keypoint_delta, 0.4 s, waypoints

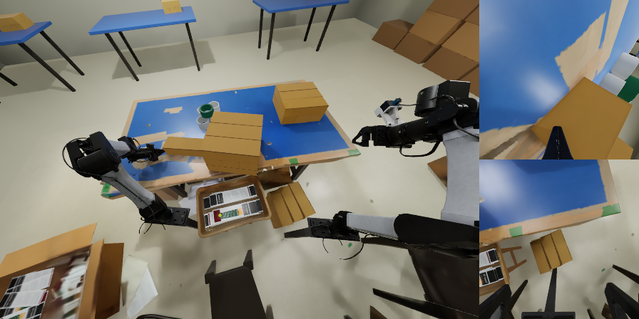R 470 408 322, 2 88 47, 100 1 -7, 95. L -506 688 501, 49 64 60, 10 -72 69, 0. Camera 717, -3 85 52, 100 3 0

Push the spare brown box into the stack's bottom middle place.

R500500500495500500504500500 L517489499501496502501497503
